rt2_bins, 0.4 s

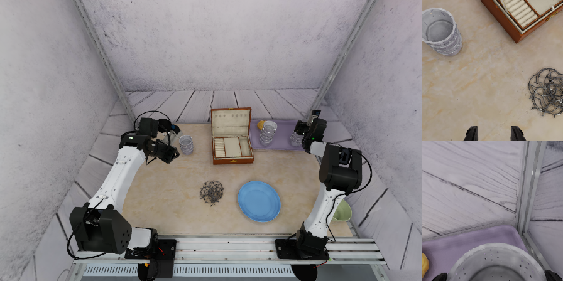R 580 -469 170, 92 -27 -28, -28 -96 0, 75. L 328 217 237, 44 -38 -81, -58 -81 7, 27. Camera -121 50 851, 65 1 -76, 0 -100 -1

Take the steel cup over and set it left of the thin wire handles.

0 127 128 148 128 128 128 73 129 101 125 127 133 119 183
